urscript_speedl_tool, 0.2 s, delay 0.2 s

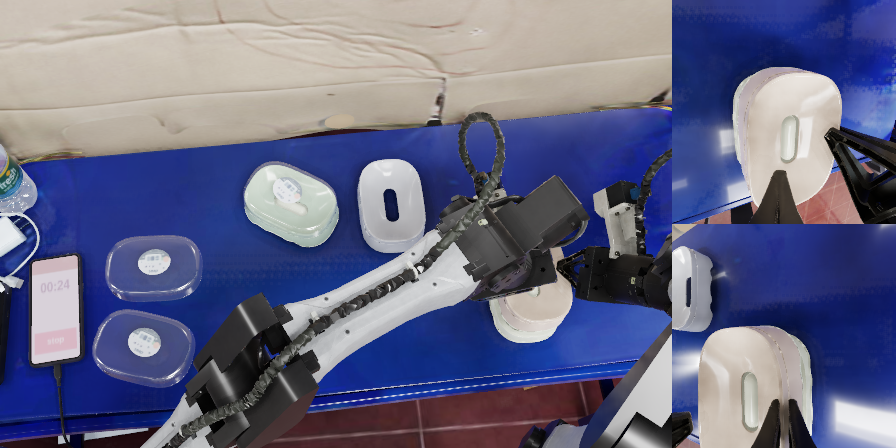R 302 861 314, -44 79 43, 89 45 8, 8. L 229 835 297, 39 90 20, 91 -41 10, 0. Camera 932, 0 92 40, 100 0 0

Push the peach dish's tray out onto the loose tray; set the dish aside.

speedl(in_tool([-0.004, -0.002, 0.002, 0.01, -0.01, 0.02]), a=5) # right
rq_move(247) # right
speedl(in_tool([-0.009, 0.015, 0.091, 0.01, 0.00, 0.00]), a=5) # left
rq_move(255) # left
